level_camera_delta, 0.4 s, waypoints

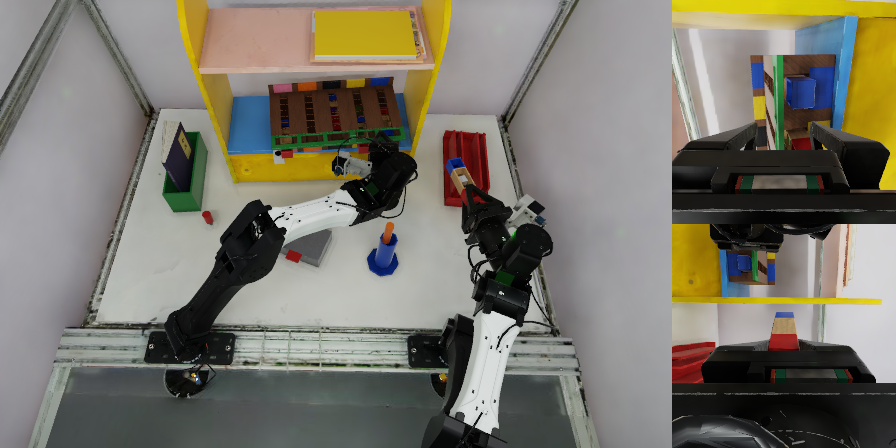R 282 675 452, -25 5 97, -1 -100 5, 24. L 118 750 644, 2 18 98, 1 98 -18, 49. Camera 969, 1 87 49, 100 -1 0

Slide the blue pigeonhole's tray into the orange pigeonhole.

R500500500500500500495 L495434508499502502501
